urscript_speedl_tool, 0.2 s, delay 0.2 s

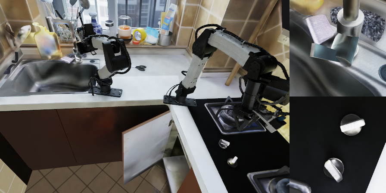R 432 474 410, 12 96 -24, -89 0 -45, 49. L -364 496 1003, -57 54 62, 74 0 68, 48. Camera 663, 5 65 75, 100 -8 0

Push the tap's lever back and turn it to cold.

speedl(in_tool([-0.039, -0.011, 0.075, 0.08, -0.28, -0.63]), a=5) # right
rq_move(120) # right
speedl(in_tool([-0.004, -0.080, 0.086, -0.54, 0.13, -0.33]), a=5) # left
rq_move(139) # left
